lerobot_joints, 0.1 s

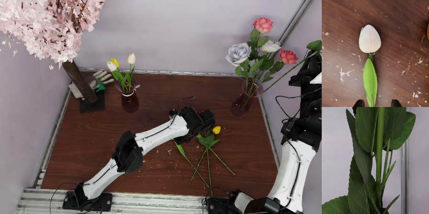R joints -29 70 72 23 -22 12, 362 -431 552, 92 -8 39, -8 -100 -3, 2. L joints -59 141 137 -84 -14 -89, 281 -85 108, 22 10 -97, 50 -87 3, 28. Camera -91 4 959, 53 1 -85, 4 -100 1
{"right_j1.pos": -28.5, "right_j2.pos": 69.6, "right_j3.pos": 72.4, "right_j4.pos": 23.0, "right_j5.pos": -22.0, "right_j6.pos": 11.9, "right_grip.pos": 3, "left_j1.pos": -59.0, "left_j2.pos": 140.5, "left_j3.pos": 137.2, "left_j4.pos": -84.2, "left_j5.pos": -14.2, "left_j6.pos": -88.6, "left_grip.pos": 30}

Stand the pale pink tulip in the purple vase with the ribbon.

{"right_j1.pos": -28.5, "right_j2.pos": 69.8, "right_j3.pos": 72.2, "right_j4.pos": 22.4, "right_j5.pos": -22.0, "right_j6.pos": 11.6, "right_grip.pos": 0, "left_j1.pos": -59.1, "left_j2.pos": 141.4, "left_j3.pos": 136.9, "left_j4.pos": -85.4, "left_j5.pos": -14.0, "left_j6.pos": -89.3, "left_grip.pos": 31}
